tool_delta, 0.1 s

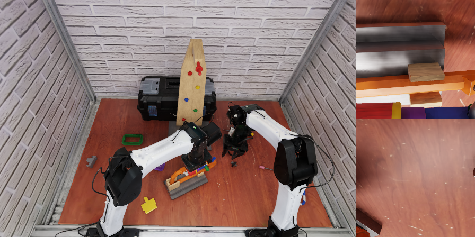R 234 792 428, -22 94 -24, 96 17 -23, 41. L 87 759 363, 12 99 6, 88 -13 46, 0. Camera 887, 1 78 63, 100 -1 0

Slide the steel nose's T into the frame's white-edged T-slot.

R504507494490503478501 L500500500
